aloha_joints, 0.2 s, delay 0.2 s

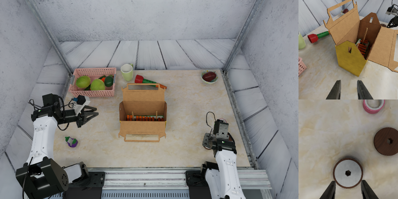R joints -12 42 23 -44 3 6, 178 -353 66, 43 -16 -89, -34 -94 0, 38. L joints 19 69 58 -62 64 69, 259 232 247, 41 -81 -42, -88 -47 3, 25. Camera -140 -36 950, 55 1 -83, 0 -100 -2
[0.332, 1.203, 1.013, -1.078, 1.112, 1.202, 0.28, -0.213, 0.732, 0.395, -0.764, 0.056, 0.111, 0.41]

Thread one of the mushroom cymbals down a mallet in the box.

[0.332, 1.203, 1.013, -1.078, 1.112, 1.202, 0.28, -0.205, 0.753, 0.324, -0.667, 0.061, 0.117, 1.00]
